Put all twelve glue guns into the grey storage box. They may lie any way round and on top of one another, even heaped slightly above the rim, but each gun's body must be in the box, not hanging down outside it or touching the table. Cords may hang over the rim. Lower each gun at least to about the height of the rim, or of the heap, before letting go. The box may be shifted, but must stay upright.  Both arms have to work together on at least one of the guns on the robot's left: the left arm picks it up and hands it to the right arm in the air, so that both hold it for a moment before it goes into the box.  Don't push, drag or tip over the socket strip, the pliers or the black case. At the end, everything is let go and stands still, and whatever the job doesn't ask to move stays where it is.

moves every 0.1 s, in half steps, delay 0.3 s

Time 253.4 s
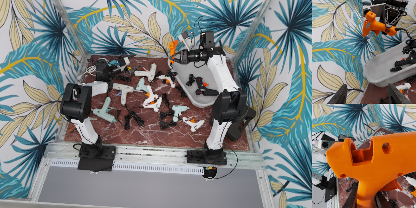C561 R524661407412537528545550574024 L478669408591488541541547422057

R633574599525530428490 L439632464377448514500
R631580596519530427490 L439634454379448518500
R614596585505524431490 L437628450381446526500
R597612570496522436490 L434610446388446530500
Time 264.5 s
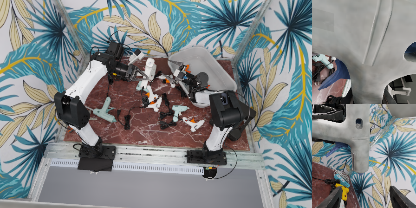C561 R511661392410472533543436564071 L493659369594526476510415447032

R451504519496490498500
R473508514496494498500
R487510509
R488510507
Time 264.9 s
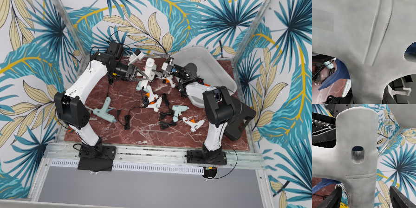C561 R496654394407470521536435567071 L493659369594526476510416447032

R488508507498498498460
R488508505498498498460
R490506503498498498460
R499500508500502502460
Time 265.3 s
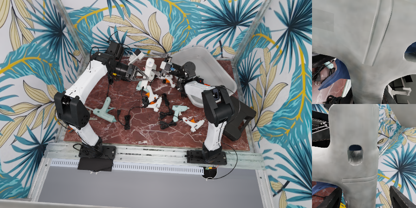C561 R494654395407471520535435568062 L493659369594526476510416447032

R499500508500502502460
R501500508500502502460 L500500496
R500500506 L502500494
R502498504 L502500494
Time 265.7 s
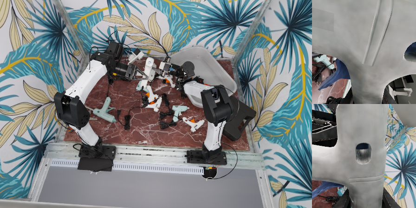C561 R493655394406472519533435569040 L493659370594526477510416447032

R502498504 L502500494
R502498504 L502500494
R502498504 L502500494
R502498504 L502500494
R502498504 L502500494
R502498504 L502500494
R502498504 L502500494
R502498504 L502500494
R502498504 L502498494500502500530
R502498504 L500498494500502500530
R502496502 L500498496500502500526
R501492492 L494502506
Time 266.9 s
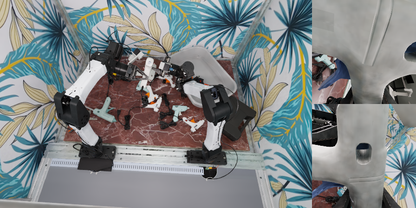C561 R493656395406471518533435569040 L493659370594526478511416447033

R501486486506496500490 L493502513504496502500
R499486484506496500490 L495502512
R533502484502506498490 L459502511503490508500
R567516484498518496490 L423504511501482512500
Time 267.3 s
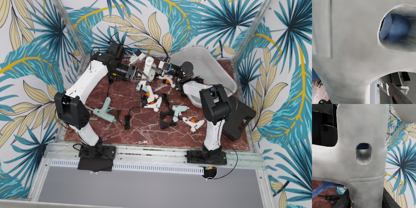C561 R493657397407471522536438569040 L494659368593525474509415449060

R613536488481532489490 L380518528504470528500
R644540500473542486490 L358530536507462540500
R657534510463548484490 L358566532504464560500
R655536516455548483490 L365600521499468574500
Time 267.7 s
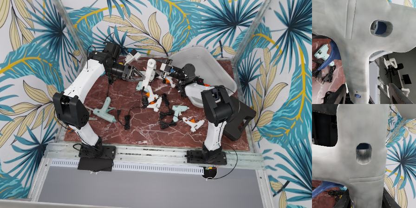C561 R498662396407475527537440571040 L487659370594527480514415450060

R652544518447548482490 L377628512494474585500
R649554516441546480490 L376642510490474589500
R649564514437546482490 L372648511488474593500
R647568510433544482490 L365648517488472595500
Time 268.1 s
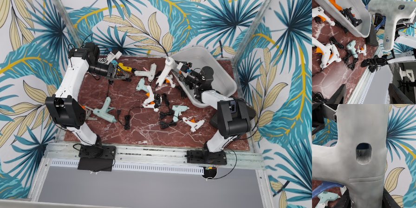C561 R522665398416486552551447568040 L467664377589545499539421453060

R643556511435540484490 L363642523490472595500
R641538507439538486490 L359640525492472595500
R636530501439534490490 L361636525492472593500
R632536499437532494490 L365634523490474589500
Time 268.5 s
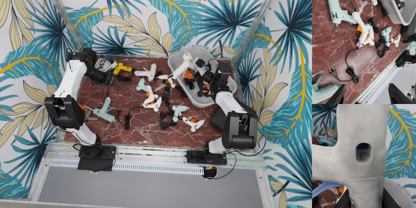C561 R553673403439516578569463562040 L449686377560580504575445463060

R630550499430530499490 L385620518487478577500
R630562495426530503490 L406612510484482565500
R628564489420532507490 L434578508489488545500
R625562484417536512490 L454546507494490530500
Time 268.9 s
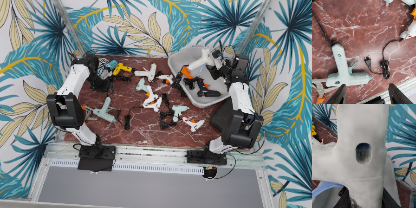C561 R576674407460539583581472552040 L435703378528596504592474472060

R602568495415540514490 L470522506497492520500
R580580503413544514490 L478518503497494514500
R510606505416542510490 L482518499497494512500
R448628503418536507490 L484518499497494512500
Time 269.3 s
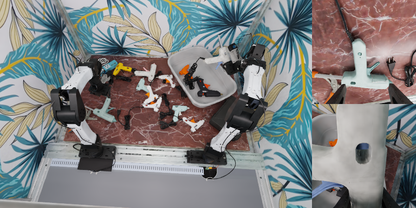C561 R606682411483572568593488535040 L425715380507600500597493477060

R400642497426526505490 L488516497495494510500
R388642503438518502490 L492514497494496506500
R416642496448514501490 L498508496
R447646487456512501490
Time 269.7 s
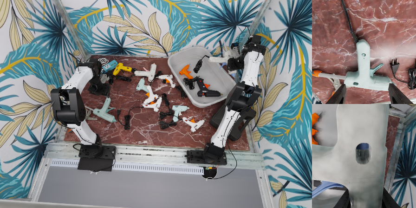C561 R614697417498592538599495517040 L423715380503600500598497479060

R480640475458510501490
R504636464460508499490
R508604465468506502490
R496556474480504505490
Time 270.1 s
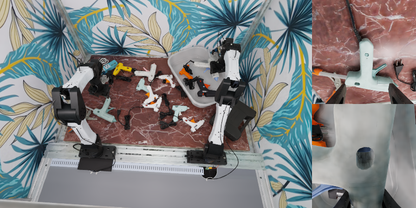C561 R597712421498598521599499515040 L423717380501600498598499480060

R491522485490500507490
R487520485491500509490
R485520487491498509490
R485520487491498509490
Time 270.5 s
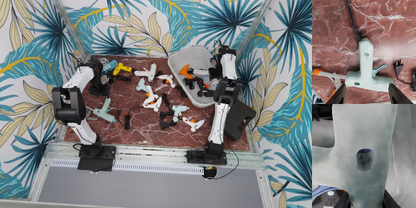C561 R600727418502600507599497510040 L423717380501600498598499480060

R485520487493498509490
R487518489493498509490
R489516489494498506490
R489514491494498504490
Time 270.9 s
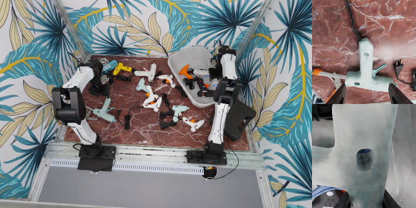C561 R600727418502600507599497510040 L423717380501600498598499480060

R491512493
R494508494
R496508494
R496506496
